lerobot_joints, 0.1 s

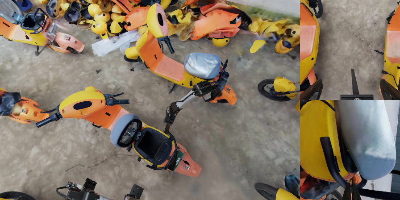R joints -133 130 57 43 -58 -111, -207 -812 634, 31 -91 -27, -1 -29 96, 4. L joints 12 77 97 -84 6 11, 274 422 913, 44 0 -90, 0 -100 1, 93. Camera -67 223 2092, 19 -39 -90, -90 -43 0
{"right_j1.pos": -133.0, "right_j2.pos": 130.5, "right_j3.pos": 56.9, "right_j4.pos": 42.8, "right_j5.pos": -58.2, "right_j6.pos": -110.8, "right_grip.pos": 5, "left_j1.pos": 12.5, "left_j2.pos": 77.4, "left_j3.pos": 97.1, "left_j4.pos": -84.3, "left_j5.pos": 5.7, "left_j6.pos": 10.7, "left_grip.pos": 100}

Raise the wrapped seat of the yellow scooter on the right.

{"right_j1.pos": -133.9, "right_j2.pos": 140.1, "right_j3.pos": 62.1, "right_j4.pos": 55.1, "right_j5.pos": -61.9, "right_j6.pos": -109.7, "right_grip.pos": 0, "left_j1.pos": 12.5, "left_j2.pos": 77.4, "left_j3.pos": 97.1, "left_j4.pos": -84.3, "left_j5.pos": 5.7, "left_j6.pos": 10.7, "left_grip.pos": 100}
